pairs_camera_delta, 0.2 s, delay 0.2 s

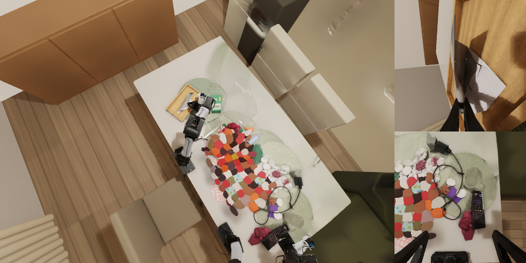R 487 575 898, 40 -5 92, 52 83 -19, 95. L -64 -217 1330, -74 -37 56, 46 32 83, 8. Camera 1313, 0 -21 -98

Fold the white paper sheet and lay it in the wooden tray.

R: position x=+0 y=+0 z=+0 | L: position x=+10 y=+11 z=+11 rotation rx=-0.4 ry=+0.1 rz=+0.0 grip=-8
